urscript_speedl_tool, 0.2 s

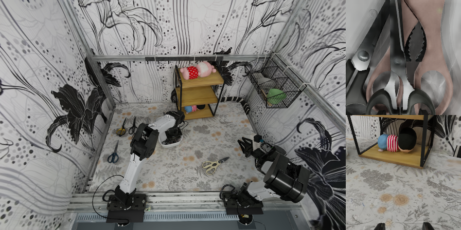R 417 760 427, -49 16 86, 87 2 49, 35. L 3 860 489, 4 100 -3, 95 -3 32, 27. Camera 893, 0 77 64, 100 1 0

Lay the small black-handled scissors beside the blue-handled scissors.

speedl(in_tool([0.000, 0.000, 0.000, 0.00, 0.00, 0.00]), a=5) # right
rq_move(152) # right
speedl(in_tool([0.003, 0.000, -0.001, 0.00, 0.00, 0.00]), a=5) # left
rq_move(177) # left
